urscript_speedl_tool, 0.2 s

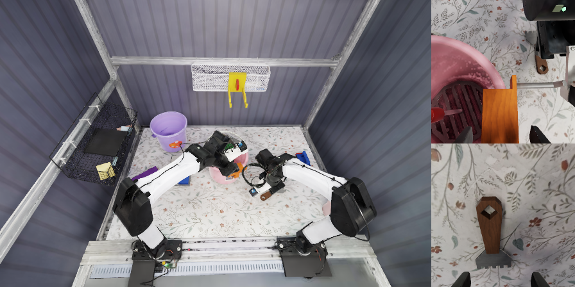R 263 786 390, 10 99 12, -50 -6 87, 51. L 86 655 427, 61 74 28, 42 -1 -91, 49. Camera 878, 1 76 64, 100 -1 0

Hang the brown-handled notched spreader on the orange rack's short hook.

speedl(in_tool([0.004, -0.001, 0.019, 0.00, 0.00, 0.00]), a=5) # right
rq_move(116) # right
speedl(in_tool([0.000, 0.000, 0.000, 0.00, 0.00, 0.00]), a=5) # left
rq_move(118) # left
